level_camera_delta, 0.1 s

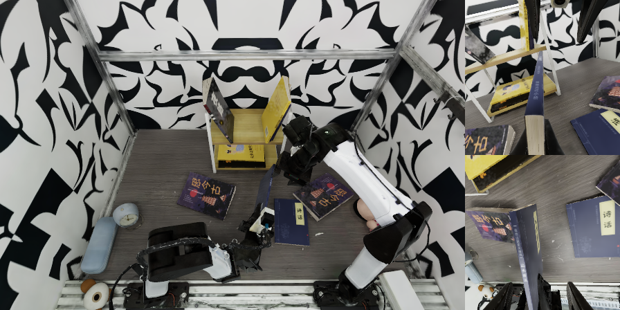R 164 646 416, -28 95 13, 89 31 -33, 53. L 97 727 351, 27 -3 96, 93 26 -25, 7. Camera 891, 0 78 62, 100 0 0

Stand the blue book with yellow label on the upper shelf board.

R497498493496495502501 L510505495501505510493
